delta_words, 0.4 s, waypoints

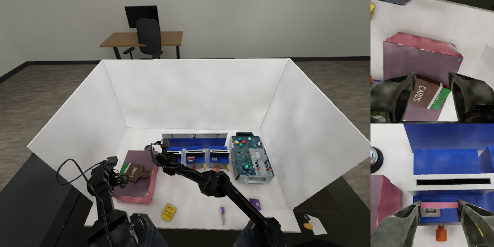R -139 880 550, 5 79 62, 100 -1 -6, 45. L -361 783 314, -1 100 9, -99 1 -15, 50. Camera 1010, -2 72 69, 100 3 0

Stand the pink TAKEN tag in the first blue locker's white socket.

R left 8 up 5 near 4 ccw 1 tipleft 1 close 12 L right 0 close 1
